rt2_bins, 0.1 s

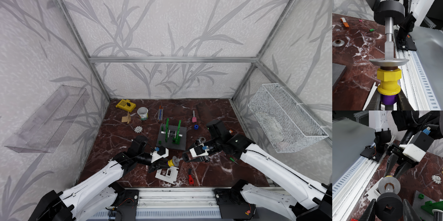R 138 -40 234, -21 88 -43, 93 32 20, 39. L 128 50 155, -12 -92 -38, -98 4 21, 22. Camera -51 61 800, 64 -1 -77, -1 -100 0

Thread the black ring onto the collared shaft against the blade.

0 128 132 125 128 128 128 180 128 128 128 128 128 128 225
